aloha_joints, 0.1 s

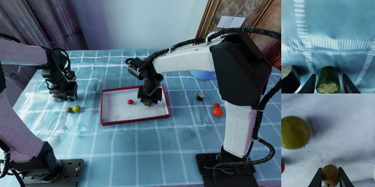R joints 44 117 81 -55 0 54, 264 -50 25, -2 -1 -100, -17 -98 1, 28. L joints 5 107 66 -50 0 5, 313 334 18, -3 0 -100, 0 -100 0, 46. Camera -73 9 551, 61 -3 -80, -4 -100 1
[0.079, 1.866, 1.144, -0.874, -0.001, 0.080, 0.49, 0.772, 2.040, 1.421, -0.967, -0.008, 0.948, 0.30]

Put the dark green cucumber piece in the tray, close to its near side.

[0.079, 1.863, 1.148, -0.855, 0.002, 0.079, 0.40, 0.773, 2.049, 1.422, -0.963, -0.006, 0.948, 0.26]
